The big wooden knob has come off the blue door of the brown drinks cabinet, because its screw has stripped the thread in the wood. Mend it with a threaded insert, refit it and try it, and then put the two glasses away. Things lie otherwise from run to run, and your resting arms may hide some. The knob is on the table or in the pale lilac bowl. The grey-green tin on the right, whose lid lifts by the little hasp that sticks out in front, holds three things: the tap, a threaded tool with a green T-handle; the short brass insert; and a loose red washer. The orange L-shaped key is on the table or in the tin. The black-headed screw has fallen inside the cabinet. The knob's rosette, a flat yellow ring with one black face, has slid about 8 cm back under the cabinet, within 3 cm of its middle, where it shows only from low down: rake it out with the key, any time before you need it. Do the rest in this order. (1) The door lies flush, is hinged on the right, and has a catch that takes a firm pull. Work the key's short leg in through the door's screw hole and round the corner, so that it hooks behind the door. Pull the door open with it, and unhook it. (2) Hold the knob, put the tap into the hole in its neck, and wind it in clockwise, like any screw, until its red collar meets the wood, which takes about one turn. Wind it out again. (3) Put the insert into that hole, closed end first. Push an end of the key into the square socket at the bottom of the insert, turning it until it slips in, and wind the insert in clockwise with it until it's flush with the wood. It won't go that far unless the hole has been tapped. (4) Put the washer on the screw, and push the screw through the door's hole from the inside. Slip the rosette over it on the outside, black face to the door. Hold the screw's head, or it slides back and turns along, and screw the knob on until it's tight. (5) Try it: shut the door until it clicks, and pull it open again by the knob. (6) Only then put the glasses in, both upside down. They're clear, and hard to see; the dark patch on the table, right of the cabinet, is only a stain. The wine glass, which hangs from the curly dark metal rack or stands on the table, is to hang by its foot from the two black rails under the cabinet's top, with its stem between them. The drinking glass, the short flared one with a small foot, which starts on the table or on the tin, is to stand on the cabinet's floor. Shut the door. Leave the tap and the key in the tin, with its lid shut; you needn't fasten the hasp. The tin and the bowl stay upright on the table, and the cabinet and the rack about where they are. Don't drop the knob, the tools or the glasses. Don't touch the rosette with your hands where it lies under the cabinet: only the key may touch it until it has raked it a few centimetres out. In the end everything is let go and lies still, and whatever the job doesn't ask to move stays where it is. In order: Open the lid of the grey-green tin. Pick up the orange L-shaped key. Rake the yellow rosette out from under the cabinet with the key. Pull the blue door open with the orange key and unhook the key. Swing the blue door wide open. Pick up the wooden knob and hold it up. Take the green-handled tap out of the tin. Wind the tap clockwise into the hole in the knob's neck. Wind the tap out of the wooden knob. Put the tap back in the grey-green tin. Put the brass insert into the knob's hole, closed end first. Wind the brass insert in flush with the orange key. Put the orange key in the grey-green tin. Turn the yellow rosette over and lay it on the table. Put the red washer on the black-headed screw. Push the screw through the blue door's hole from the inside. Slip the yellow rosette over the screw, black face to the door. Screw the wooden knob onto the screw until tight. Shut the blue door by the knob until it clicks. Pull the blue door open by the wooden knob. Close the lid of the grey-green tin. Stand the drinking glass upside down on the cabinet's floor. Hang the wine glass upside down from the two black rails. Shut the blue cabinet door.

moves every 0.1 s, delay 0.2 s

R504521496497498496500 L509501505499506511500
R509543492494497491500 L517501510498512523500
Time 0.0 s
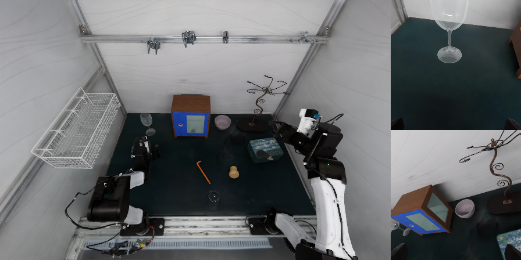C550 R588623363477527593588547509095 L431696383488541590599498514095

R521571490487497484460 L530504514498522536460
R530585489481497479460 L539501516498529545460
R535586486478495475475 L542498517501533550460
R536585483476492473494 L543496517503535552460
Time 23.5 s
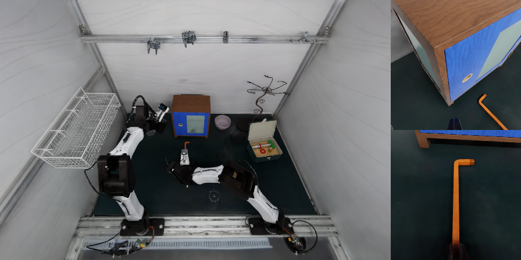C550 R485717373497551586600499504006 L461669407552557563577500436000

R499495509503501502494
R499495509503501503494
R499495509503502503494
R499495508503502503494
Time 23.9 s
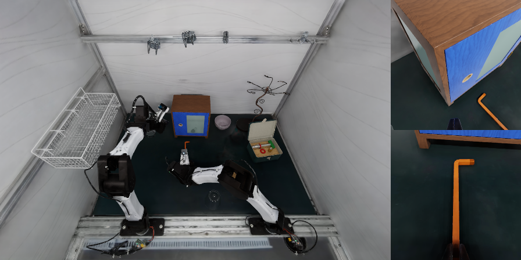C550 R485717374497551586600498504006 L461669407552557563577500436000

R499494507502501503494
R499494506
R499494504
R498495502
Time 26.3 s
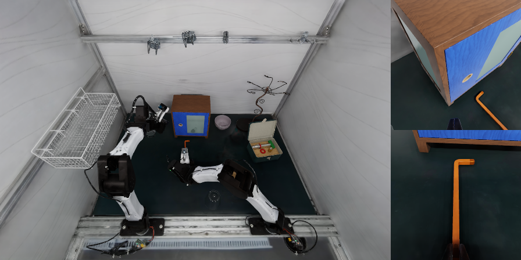C550 R485717376496550586600500504006 L461669407552557563577500436000

R501498500
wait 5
R500504503496500499494
R501509506492500497494
R499510509491500497494
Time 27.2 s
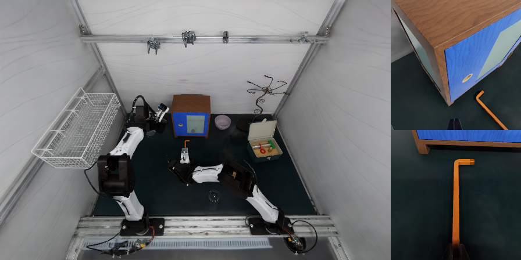C550 R485716376497550587600500504006 L461669407552557563577500436000

R501516511490499496494
R504521512490499495494
R503522513491498495494
R501518516493498496494
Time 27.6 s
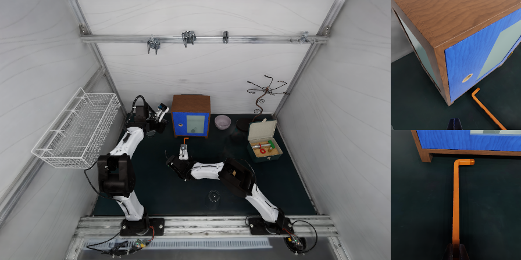C550 R483714380497552585600500503006 L461669407552557563577500436000

R499514519494497497494
R499512525495497497494
R499513529495497497494
R500514532496497497494
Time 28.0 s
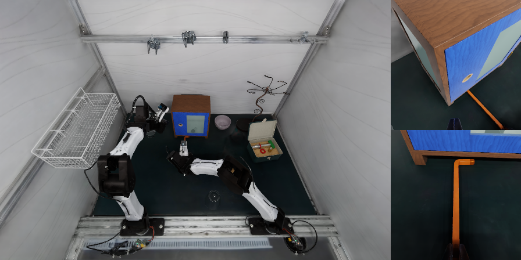C550 R483715386498555584600500502006 L461669407552557563577500436000

R500515532495497496494
R500516531495497496494
R499515530495496496494
R500515526496496496494
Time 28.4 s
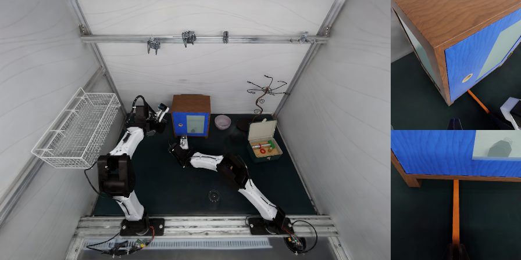C550 R483715398499554584600501501006 L461669407552557563577500436000

R500515523496496497494
R500514520497497498494
R499513517498498499494
R500513510497498499494
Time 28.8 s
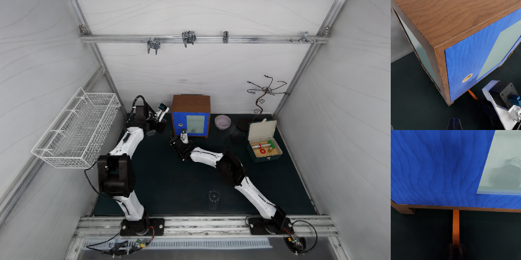C550 R483715408499554584600500501006 L461669407552557563577500436000

R500514503497497498494
R500514499496497498494
R499514498496497498494
R503510498496497499494
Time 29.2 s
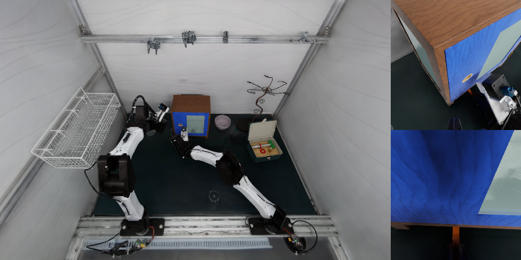C550 R483715412499553585600501500006 L461669407552557563577500436000

R508506498496496500494
R512506499496497500494
R515501500496497500494
R519501500496498500494
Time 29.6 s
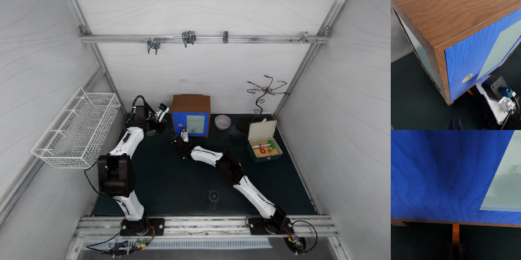C550 R483717411498553585600500502006 L461669407552557563577500436000

R521500500496498500494
R522501499496498500495
R521500499496498500495
R520504499496498499495
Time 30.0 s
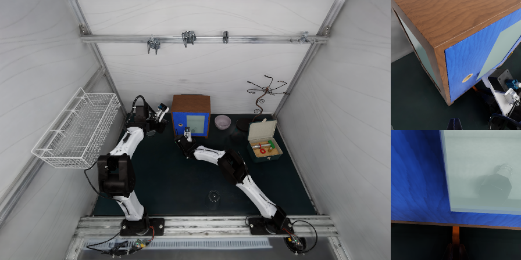C550 R489717412498553585600501502006 L461669407552557563577500436000

R519508499495498498495
R514508498496498498495
R510507497495498499495
R510503487496499499495
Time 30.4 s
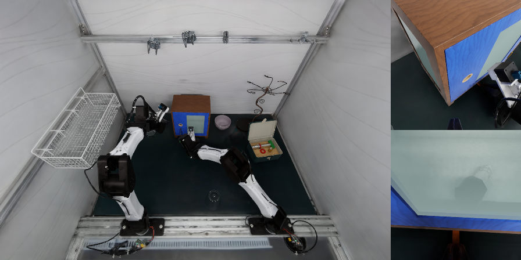C550 R494717413499553585600501501006 L461669407552557563577500436000

R512498478496500500495
R516501472494501498495
R516503470493502497495
R510499468494506499495
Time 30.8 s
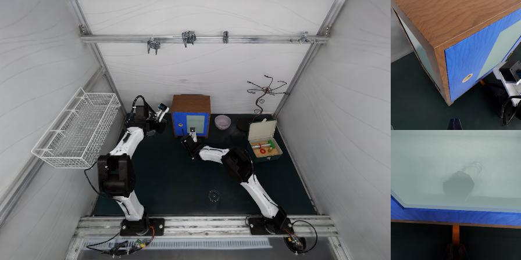C550 R497717411499554584600500501006 L461669407552557563577500436000

R504495463494509499494
R501502457493511498494
R501509453492512497494
R502508452492512497494
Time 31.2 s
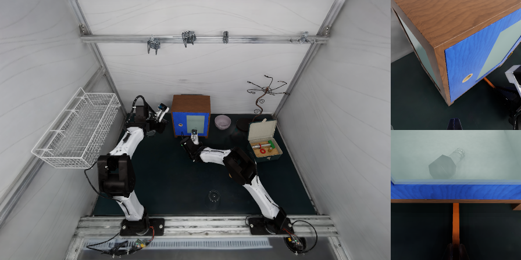C550 R499716403505556583600499495006 L461669407552557563577500436000

R503508452492512497494
R504507453492512497494
R504505453492512497494
R503506455493512498494
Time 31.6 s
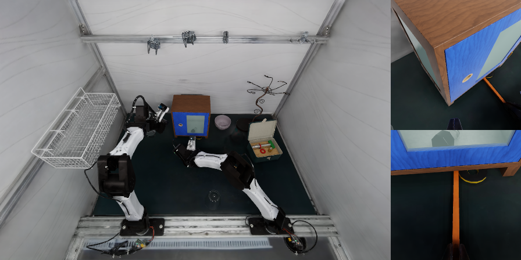C550 R496716392514558581599499484006 L461669407552557563577500436000

R502508457494512497494
R499509465496510499494
R496508472497508500494
R501509481497506499494
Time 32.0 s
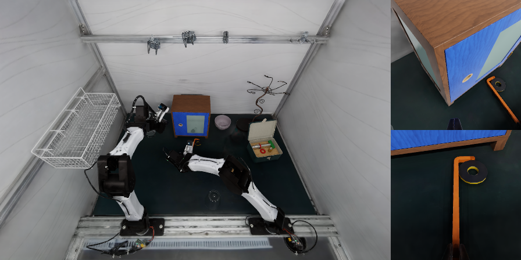C550 R492714380518562577597501476006 L461669407552557563577500436000

R504509488497504498494
R509497492496503494494
R511485494495502491494
R505476499497501494494
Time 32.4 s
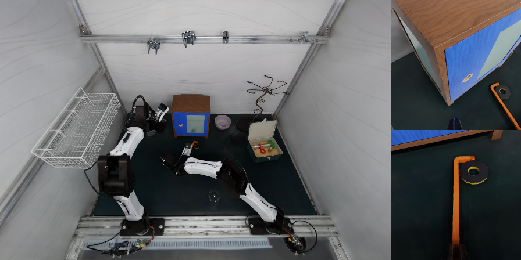C550 R490713376520562576596503472006 L461669407552557563577500436000

R501474502499501498495
R504487500498501497494
R506497497498501496494
R508505496497501495494
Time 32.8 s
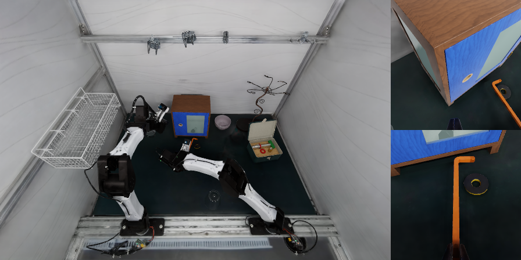C550 R488704377520562576596504471006 L461669407552557563577500436000

R508508496497501495494
R507508496498501496494
R506507497498501496494
R505507497498501497494
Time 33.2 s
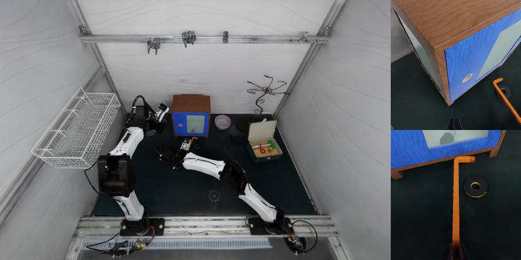C550 R488703377521562575596503471006 L461669407552557563577500436000

R504505498
R502502499
hold
R499498500
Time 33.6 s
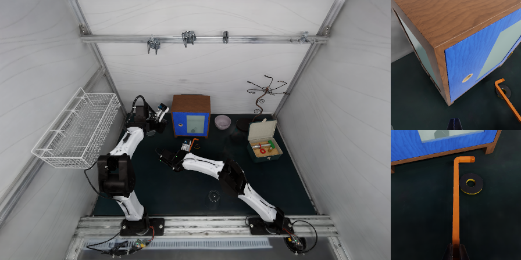C550 R489705376523563574595499470006 L461669407552557563577500436000

R499498500
hold
hold
hold
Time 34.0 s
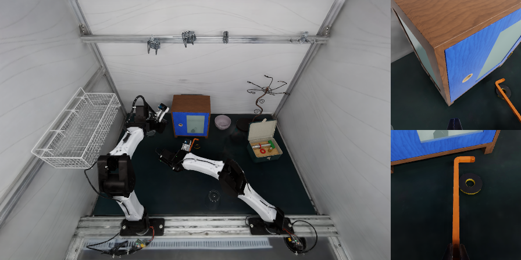C550 R489705376524563574595499470006 L461669407552557563577500436000

R492491499491486504494
R485484497481473507494
R483469498477456510494
R479447503479445516495
R479440505488437519495
R476443505497432520494
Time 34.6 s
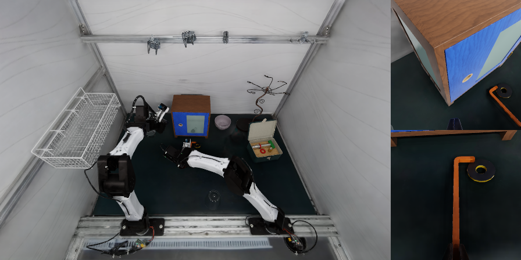C550 R490705375508577563600497491006 L461669407552557563577500436000

R477452504509431520494
R478454505519431521495
R483462509528435520495
R486462513535438521495
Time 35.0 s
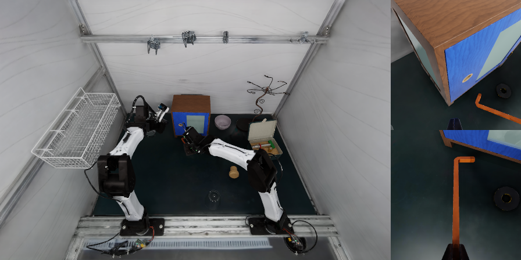C550 R491694379464581547589515543006 L461669407552557563577500436000

R496465518535449518494
R506466520534458515494
R509466521526473512494
R511470520517484509494
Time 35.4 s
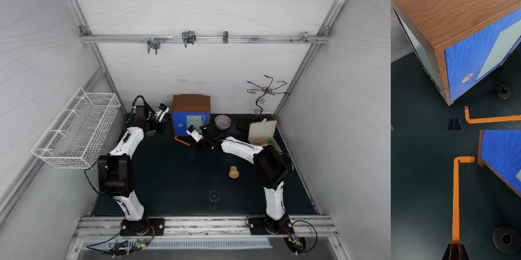C550 R494693386435567535557512582006 L461669407552557563577500436000

R506474513512490507494
R502477510509493506494
R497479505508494506494
R495480503507494506494
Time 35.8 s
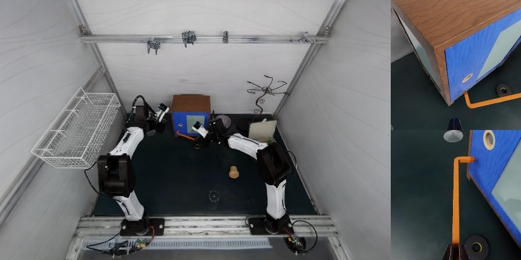C550 R500690393428560535547503588006 L461669407552557563577500436000

R494481501506494505494
R494481501506494506494
R494481501506495506494
R494483501505495505494
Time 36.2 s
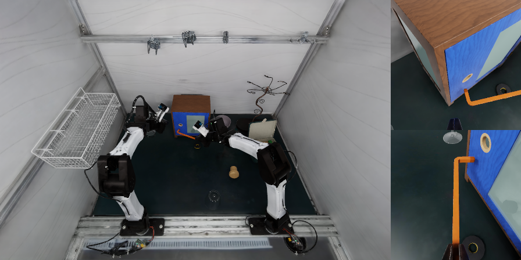C550 R501689394428559536546502589006 L461669407552557563577500436000

R495485501505496505494
R496487501504497504494
R498490501503498502494
R499493500
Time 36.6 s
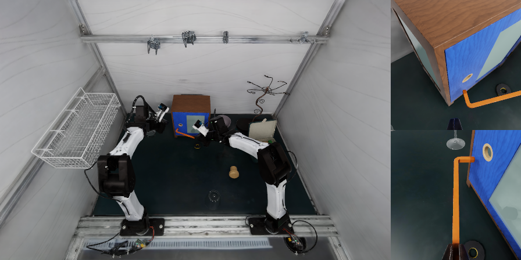C550 R500687394425556535543501590006 L461669407552557563577500436000

R500494500
R500496500
R501496500
R501497499
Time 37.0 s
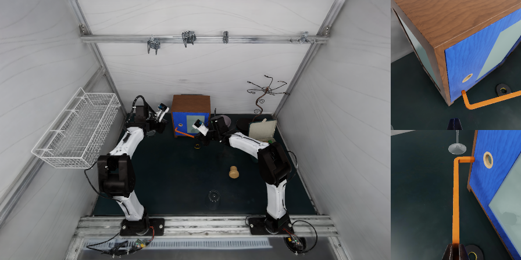C550 R499686394424555534541500591006 L461669407552557563577500436000

R501497499
R501498499
hold
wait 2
R501502500
